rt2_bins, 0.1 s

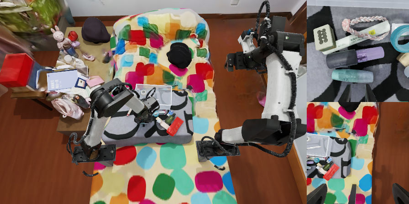R 273 -352 474, 47 1 -88, 1 -100 0, 94. L 218 64 53, 16 -3 -99, -9 -100 2, 20. Camera -174 21 996, 48 -2 -88, -4 -100 0

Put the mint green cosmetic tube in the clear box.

0 128 128 128 128 128 128 0 128 129 127 128 128 129 204
